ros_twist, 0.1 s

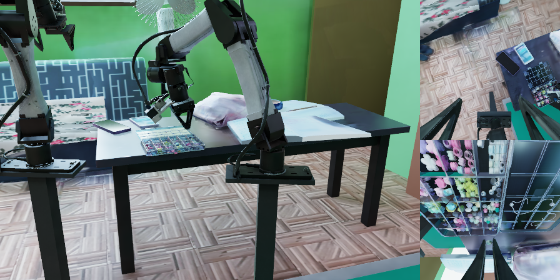R 245 -58 54, 10 -19 -98, 92 39 2, 10. L 273 355 296, 45 -2 -89, 1 -100 3, 92. Camera -906 -213 393, 95 7 -32, 7 -100 0

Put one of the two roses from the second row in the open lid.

right_twist: {linear: {x: 0.032, y: 0.053, z: -0.015}, angular: {x: 0.08, y: 0.02, z: -0.01}}
right_gripper: {position: 0.006}
left_twist: {linear: {x: 0.000, y: 0.000, z: 0.000}, angular: {x: 0.00, y: 0.00, z: 0.00}}
left_gripper: {position: 0.092}
